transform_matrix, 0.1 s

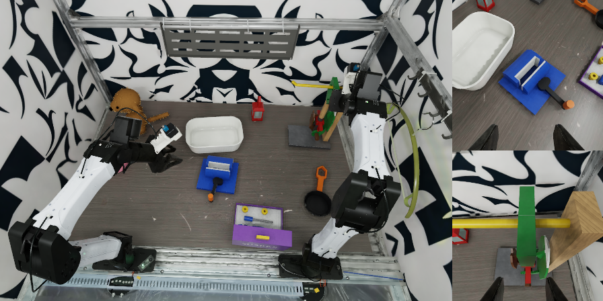R 481 -394 309, 80 -4 -60, -6 -100 -1, 36. L 280 143 235, 39 -65 -66, -85 -52 1, 50. Camera -169 -36 925, 56 2 -82, 4 -100 0
right matrix: 0.593 -0.063 0.802 0.481 -0.048 -0.998 -0.043 -0.394 0.803 -0.013 -0.595 0.309; gripper: 0.036
left matrix: 0.353 -0.851 0.389 0.280 -0.553 -0.525 -0.647 0.143 0.755 0.013 -0.656 0.235; gripper: 0.050

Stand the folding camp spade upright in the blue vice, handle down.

right matrix: 0.600 -0.068 0.797 0.484 -0.052 -0.998 -0.046 -0.395 0.798 -0.014 -0.602 0.305
left matrix: 0.353 -0.852 0.387 0.280 -0.553 -0.524 -0.648 0.143 0.754 0.015 -0.656 0.235
